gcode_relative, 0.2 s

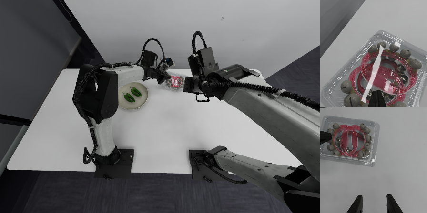R 340 -151 181, 55 -6 -83, -13 -99 -2, 30. L 476 -49 93, 26 -80 -55, -95 -32 2, 0. Camera 60 2 568, 39 2 -92, 2 -100 -1

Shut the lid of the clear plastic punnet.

T1 G91 G1 X0.0 Y0.0 Z0.0 A0.0 B0.0 C0.0 S29.4
T2 G91 G1 X-2.3 Y0.9 Z-7.7 A0.7 B0.3 C-0.3 S0.0
